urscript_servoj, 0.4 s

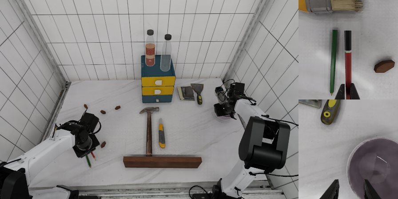R joints -16 101 72 -31 -5 -26, 422 -411 90, 49 -5 -87, 15 -98 14, 36. L joints -16 75 45 -53 -10 -53, 223 268 59, 16 13 -98, 59 -80 -1, 6. Camera -93 -14 805, 64 -1 -77, -2 -100 0
servoj([-0.2825, 1.7652, 1.2585, -0.5448, -0.0946, -0.4459]) # right
rq_move(157) # right
servoj([-0.2817, 1.3096, 0.7881, -0.9260, -0.1704, -0.9234]) # left
rq_move(238) # left

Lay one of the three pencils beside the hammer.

rq_move(156) # right
servoj([-0.2982, 1.3335, 0.8189, -0.9338, -0.1676, -0.9161]) # left
rq_move(255) # left
